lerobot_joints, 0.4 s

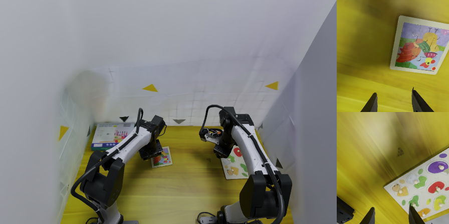R joints -2 88 77 -78 1 -57, 265 -240 164, 2 0 -100, 82 -57 2, 38. L joints -28 103 77 -64 1 -47, 287 75 96, 0 -1 -100, 33 -94 1, 39. Camera -77 23 903, 62 -4 -78, -5 -100 2
{"right_j1.pos": -1.8, "right_j2.pos": 87.9, "right_j3.pos": 76.6, "right_j4.pos": -77.9, "right_j5.pos": 0.6, "right_j6.pos": -57.1, "right_grip.pos": 41, "left_j1.pos": -27.9, "left_j2.pos": 103.0, "left_j3.pos": 77.4, "left_j4.pos": -64.4, "left_j5.pos": 1.1, "left_j6.pos": -47.2, "left_grip.pos": 42}

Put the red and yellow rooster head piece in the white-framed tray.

{"right_j1.pos": -1.8, "right_j2.pos": 87.9, "right_j3.pos": 76.6, "right_j4.pos": -77.9, "right_j5.pos": 0.6, "right_j6.pos": -57.1, "right_grip.pos": 41, "left_j1.pos": -17.6, "left_j2.pos": 91.9, "left_j3.pos": 73.1, "left_j4.pos": -70.3, "left_j5.pos": 0.8, "left_j6.pos": -45.8, "left_grip.pos": 41}
